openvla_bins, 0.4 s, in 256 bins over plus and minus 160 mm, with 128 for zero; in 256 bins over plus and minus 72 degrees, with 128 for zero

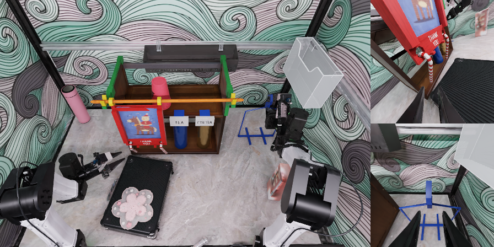R 363 -54 890, -1 -57 82, 100 -1 0, 42. L -264 135 870, 81 -37 45, 50 84 -20, 26. Camera 880, -1 -65 -76

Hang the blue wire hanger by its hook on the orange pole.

129 114 151 128 128 128 109 128 128 128 128 128 128 68
